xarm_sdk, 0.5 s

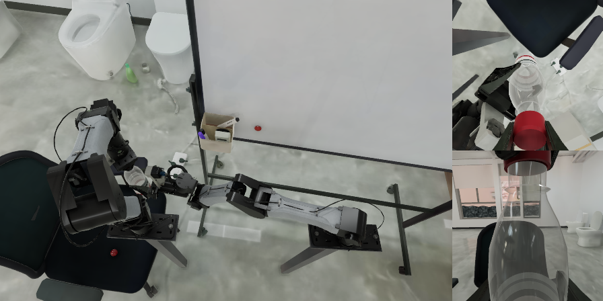R 172 382 914, 10 97 23, 100 -10 -1, 60. L 174 379 1023, 0 4 -100, 73 68 3, 30. Camera -195 46 1799, 49 2 -87, 5 -100 0
right.set_servo_cartesian([172.3, 382.3, 914.3, -2.2, -77.0, -93.5])
right.set_gripper_position(554)
left.set_servo_cartesian([173.8, 378.6, 1023.3, 178.3, -1.5, 133.0])
left.set_gripper_position(273)

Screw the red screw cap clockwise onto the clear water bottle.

right.set_servo_cartesian([172.3, 382.3, 917.4, -1.7, -76.4, -94.0])
right.set_gripper_position(503)
left.set_servo_cartesian([174.0, 378.5, 1020.4, 179.1, -2.1, 132.3])
left.set_gripper_position(250)
